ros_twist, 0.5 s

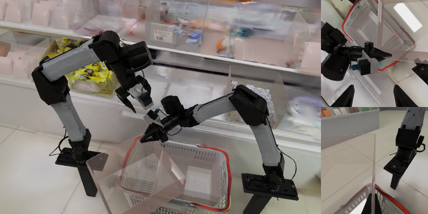R 45 138 422, -63 73 -28, 77 64 -6, 3. L 45 143 608, 6 -36 -93, -64 70 -32, 60. Camera -555 11 1118, 76 8 -64, 14 -99 4

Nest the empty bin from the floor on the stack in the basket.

right_twist: {linear: {x: 0.002, y: -0.001, z: 0.002}, angular: {x: 0.01, y: -0.01, z: 0.00}}
right_gripper: {position: 0.000}
left_twist: {linear: {x: -0.057, y: -0.112, z: -0.067}, angular: {x: 0.24, y: 0.17, z: -0.07}}
left_gripper: {position: 0.060}
